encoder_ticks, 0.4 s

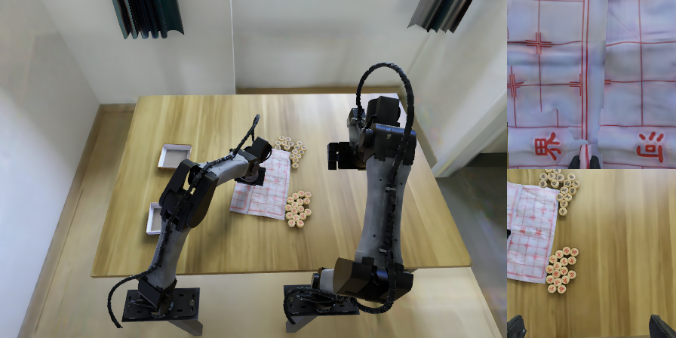R joints -14 78 99 -83 -5 -11, 281 -284 321, 48 -3 -88, -3 -100 2, 93. L joints -36 128 91 -34 -9 -21, 419 -39 17, 36 -7 -93, -23 -97 -1, 8. Camera -157 -13 932, 56 -3 -83, -3 -100 2
1893,2931,3174,1106,1992,1920,93,1643,3506,3088,1666,1948,1811,8

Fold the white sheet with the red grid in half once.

1893,2931,3174,1106,1992,1920,93,1677,3450,3106,1605,1961,1841,0
